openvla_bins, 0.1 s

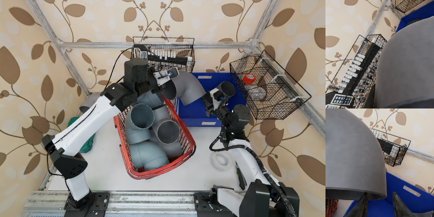R 206 -63 639, -48 -73 48, 84 -53 2, 37. L 10 -150 586, 58 -46 67, 39 88 26, 9. Camera 799, -1 -63 -78

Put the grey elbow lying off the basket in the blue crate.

125 124 129 128 127 127 96 128 128 128 128 128 128 0
